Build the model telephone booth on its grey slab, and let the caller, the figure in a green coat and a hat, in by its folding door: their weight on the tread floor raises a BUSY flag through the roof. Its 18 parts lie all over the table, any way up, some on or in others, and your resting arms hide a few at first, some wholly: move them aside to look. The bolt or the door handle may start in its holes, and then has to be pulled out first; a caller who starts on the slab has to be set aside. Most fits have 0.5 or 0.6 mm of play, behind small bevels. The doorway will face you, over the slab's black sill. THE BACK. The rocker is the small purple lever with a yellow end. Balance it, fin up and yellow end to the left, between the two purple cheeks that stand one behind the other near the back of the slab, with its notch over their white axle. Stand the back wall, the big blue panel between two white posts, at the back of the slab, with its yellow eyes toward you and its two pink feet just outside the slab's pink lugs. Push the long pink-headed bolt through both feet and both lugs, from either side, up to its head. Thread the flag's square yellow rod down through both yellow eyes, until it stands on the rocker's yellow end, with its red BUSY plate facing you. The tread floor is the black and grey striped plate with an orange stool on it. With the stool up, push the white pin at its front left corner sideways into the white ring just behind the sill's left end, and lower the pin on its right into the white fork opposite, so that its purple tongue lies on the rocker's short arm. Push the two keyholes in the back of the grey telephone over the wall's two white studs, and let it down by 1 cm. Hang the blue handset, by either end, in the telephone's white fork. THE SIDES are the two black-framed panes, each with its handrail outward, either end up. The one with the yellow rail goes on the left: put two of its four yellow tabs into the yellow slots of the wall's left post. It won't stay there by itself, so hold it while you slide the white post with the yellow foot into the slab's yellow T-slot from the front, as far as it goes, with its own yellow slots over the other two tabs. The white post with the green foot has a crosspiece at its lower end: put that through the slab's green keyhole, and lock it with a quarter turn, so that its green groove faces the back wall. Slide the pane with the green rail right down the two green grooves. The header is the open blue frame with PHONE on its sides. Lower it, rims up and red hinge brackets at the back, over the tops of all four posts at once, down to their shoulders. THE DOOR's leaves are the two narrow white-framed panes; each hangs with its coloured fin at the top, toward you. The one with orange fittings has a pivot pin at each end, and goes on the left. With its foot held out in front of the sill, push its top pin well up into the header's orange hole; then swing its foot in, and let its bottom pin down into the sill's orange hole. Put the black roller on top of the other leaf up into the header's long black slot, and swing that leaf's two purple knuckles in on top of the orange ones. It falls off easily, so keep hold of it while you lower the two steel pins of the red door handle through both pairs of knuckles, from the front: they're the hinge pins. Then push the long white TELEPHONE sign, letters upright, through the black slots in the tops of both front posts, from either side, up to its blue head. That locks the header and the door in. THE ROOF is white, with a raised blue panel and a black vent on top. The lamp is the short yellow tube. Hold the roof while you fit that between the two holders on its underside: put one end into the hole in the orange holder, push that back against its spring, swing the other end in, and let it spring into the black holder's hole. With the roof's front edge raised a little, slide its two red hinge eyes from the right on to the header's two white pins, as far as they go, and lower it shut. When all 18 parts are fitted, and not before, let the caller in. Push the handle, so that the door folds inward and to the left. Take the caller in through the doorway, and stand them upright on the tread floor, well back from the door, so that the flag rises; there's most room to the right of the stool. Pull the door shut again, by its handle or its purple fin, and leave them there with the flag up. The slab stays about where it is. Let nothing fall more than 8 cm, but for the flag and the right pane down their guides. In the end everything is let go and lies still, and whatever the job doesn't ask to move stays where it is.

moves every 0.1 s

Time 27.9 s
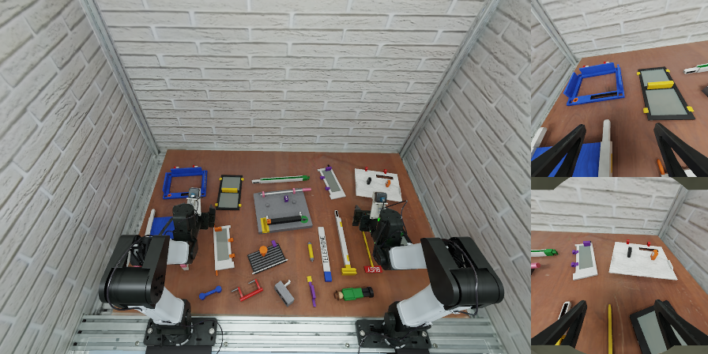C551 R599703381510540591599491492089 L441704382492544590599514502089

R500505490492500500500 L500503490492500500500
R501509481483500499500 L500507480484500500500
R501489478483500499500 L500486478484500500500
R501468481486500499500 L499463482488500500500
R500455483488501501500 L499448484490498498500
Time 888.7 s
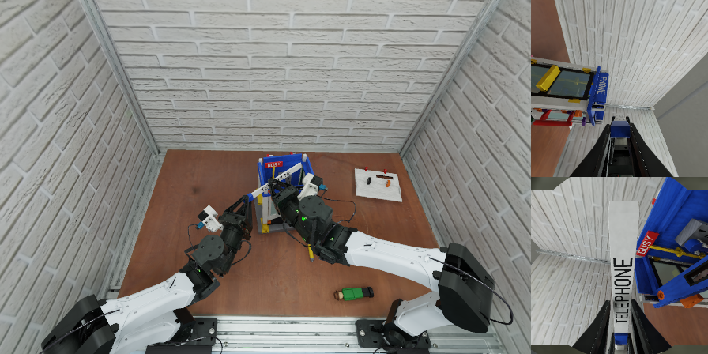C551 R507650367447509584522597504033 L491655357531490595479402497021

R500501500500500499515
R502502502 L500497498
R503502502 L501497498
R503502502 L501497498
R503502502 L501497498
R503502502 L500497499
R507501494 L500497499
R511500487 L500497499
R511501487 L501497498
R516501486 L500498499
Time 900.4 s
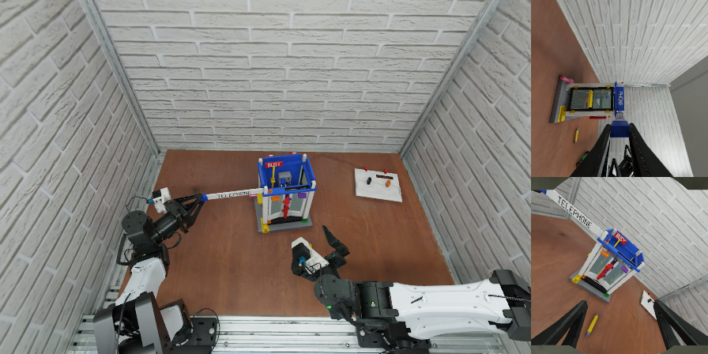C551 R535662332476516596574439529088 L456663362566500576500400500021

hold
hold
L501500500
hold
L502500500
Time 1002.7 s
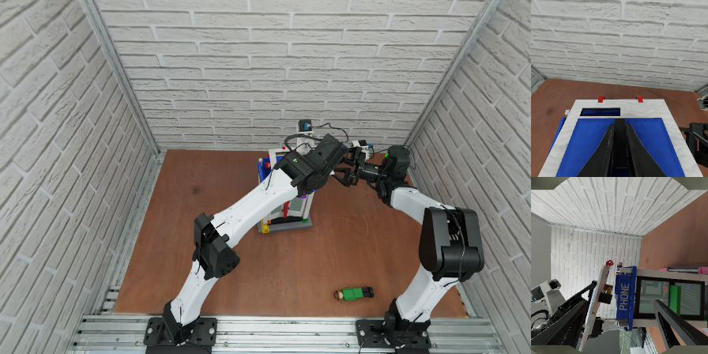C551 R556659396406504534508599511087 L529646392492549587599497511014

L491503507504495500490
L488495504504496500490
L487498502502496502490
L486501500501496503490
L485503500500496504490
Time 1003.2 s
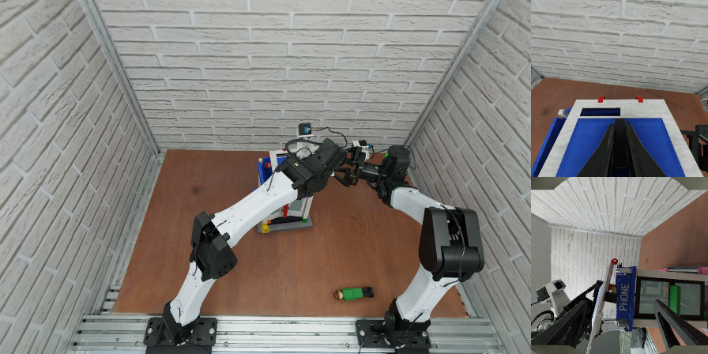C551 R556659396406504535508599510087 L529647393492547588599495511014

L485506499499496505490
L484508499499496506490
L484508499498496506490
L484508499498496506490
L485508499498496507490
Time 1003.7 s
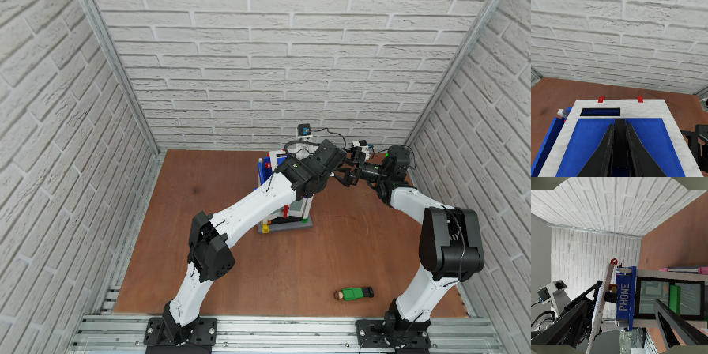C551 R556659396406504535508599510087 L529647393493546588599494511014

L485507499498496507490
L485507499498496507490
L485508499498496507490
L485507499498496507490
L487507499497497506490
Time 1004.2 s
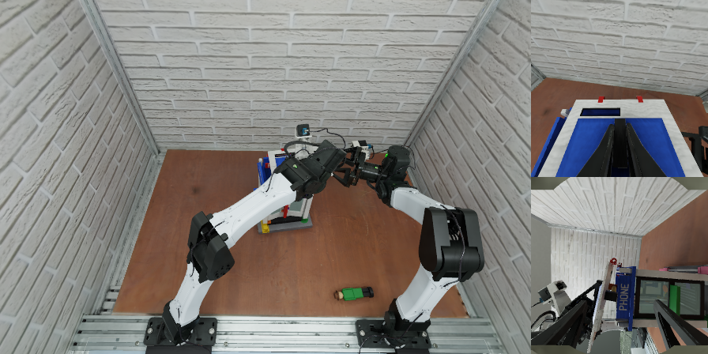C551 R556659396406504535508599510087 L528647393491545589599495513014

L490507500497498505490
L491507500497498505490
L492507499497499505490
L495506500498499504490
L504497502502500498490
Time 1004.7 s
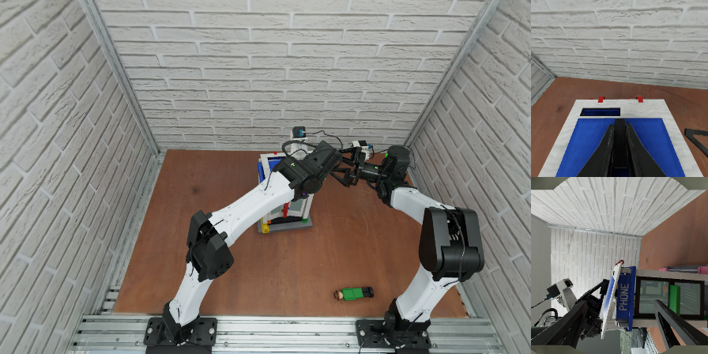C551 R556659396406504535508599510087 L523651392485549586599504515014

L509494502503501496490
L509494502503501496490
L508494502503501496490
L508494502503501496490
L506495503503500496490
L505495502502500497490
L503497502
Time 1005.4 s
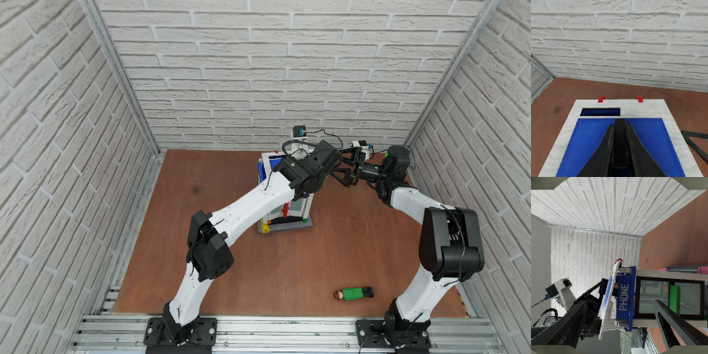C551 R556659396406504535508599510087 L524650393486548587599502515014

L502497501
L501497500
L501498499
hold
hold
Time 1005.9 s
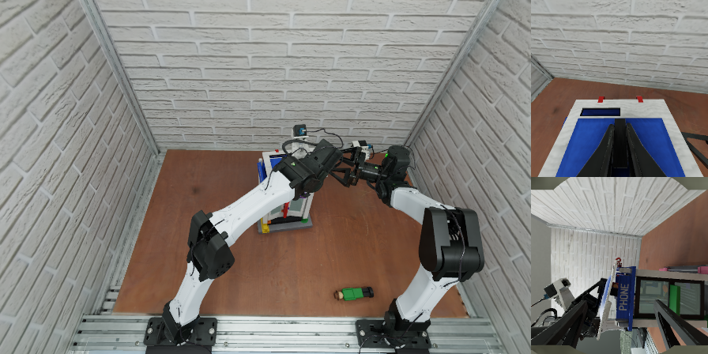C551 R556659396406504535508599510087 L525649393486547587599501515014

hold
L501502498
L501503496
L501504495501500499490
L500505495
L497505494
L494499493
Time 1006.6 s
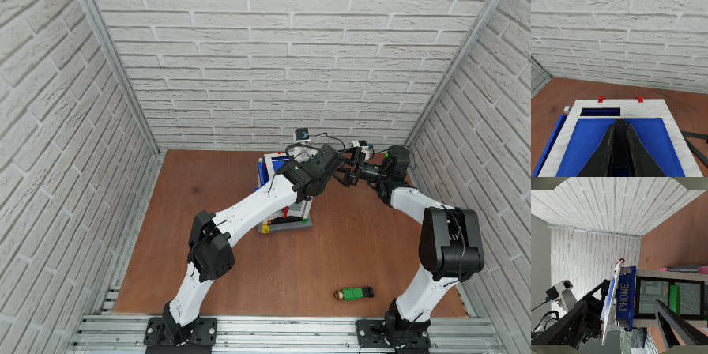C551 R556659396406504535508599510087 L526652393486546588599500516014

L493499492
L493498492
L494498493
L494498493
L494498493
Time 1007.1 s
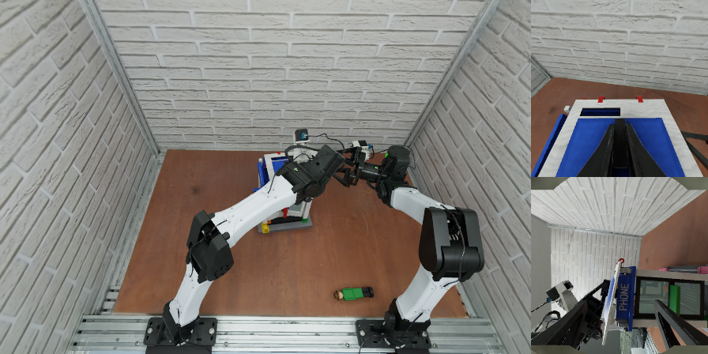C551 R556659396406504535508599510087 L526652393486545588599499516014

L494498493
L494499494
L496498495
L498499497
hold
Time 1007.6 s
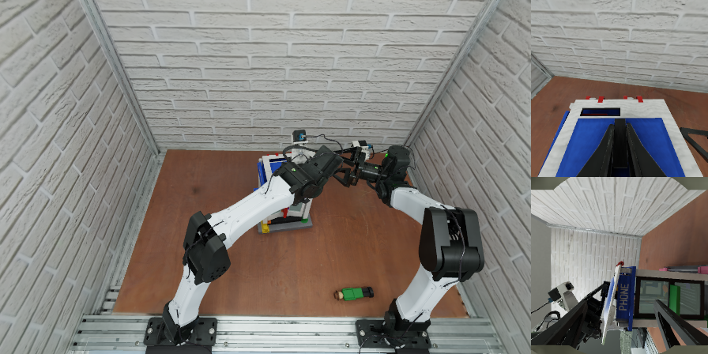C551 R556659396406504535508599510087 L524651391486547587599500516014

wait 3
L499499501
L498499501
L496499502
L496499502
L497499502
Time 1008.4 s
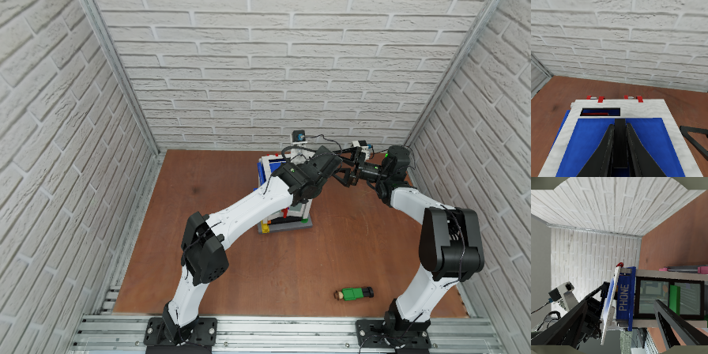C551 R556659396406504535508599510087 L524651390487547587599500515014

L498499502
L498499502
L498499502
L497499502
L497499502
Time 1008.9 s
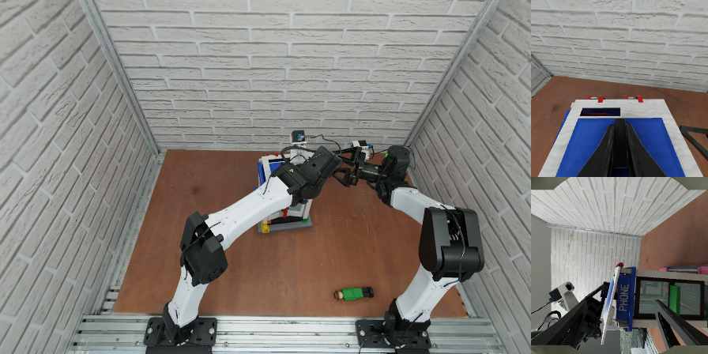C551 R556659396406504535508599510087 L524651390487547587599499515014

L497499502
L498499501
L498499501
L498499501
L498499501
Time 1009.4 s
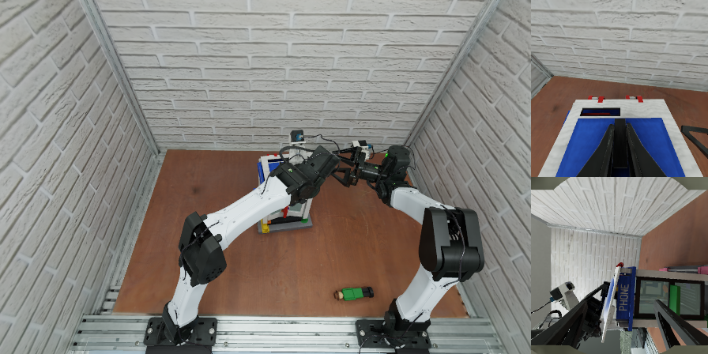C551 R556659396406504535508599510087 L523651390487547587599500514014

L498499501
L498499501
L498499501
L499499501
L499499501
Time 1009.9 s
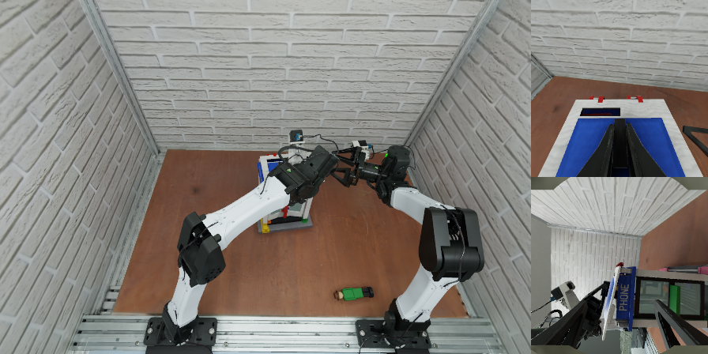C551 R556659396406504535508599510087 L522651391487547587599500514014

L499499500
L498499500
L497499500
L497499500
L498499500
hold
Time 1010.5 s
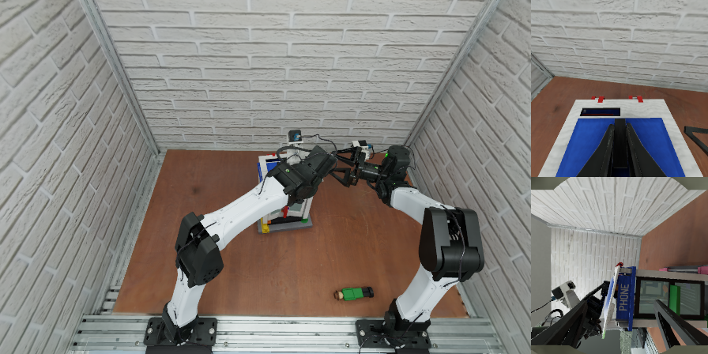C551 R556659396406504535508599510087 L521651390487547587599500515014

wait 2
L499499500
L497499500
L496500500
L495500500
L494500500
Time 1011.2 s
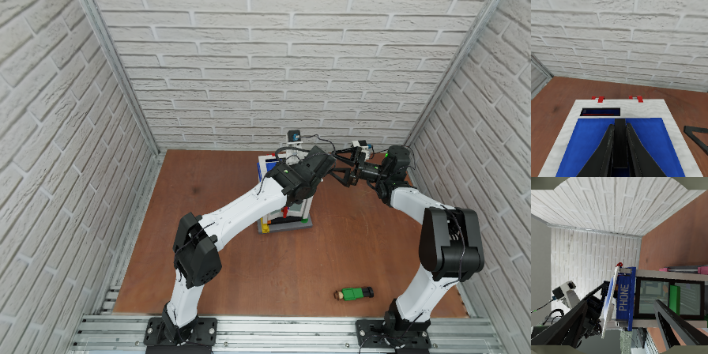C551 R556659396406504535508599510087 L521651390488547588599499514014

L493500500
L493500500
L494500500
L494500500
L494500500
L494500500
L494500500
L494500500
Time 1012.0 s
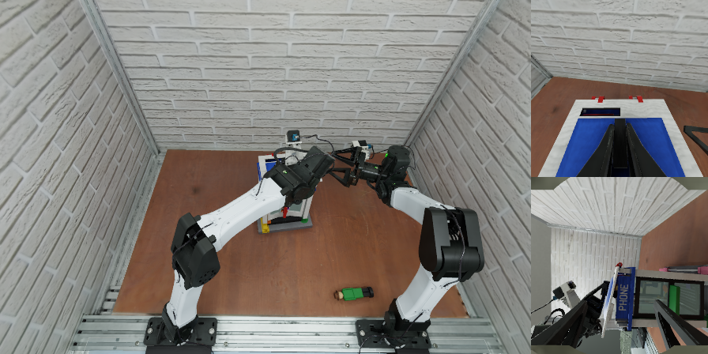C551 R556659396406504535508599510087 L521651390489546588599499513014

L495500500
L500500500500500500490
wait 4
L500500500500499500490
hold
L501500500500498500490
hold
L500500500500497500490
L500500500500500500490
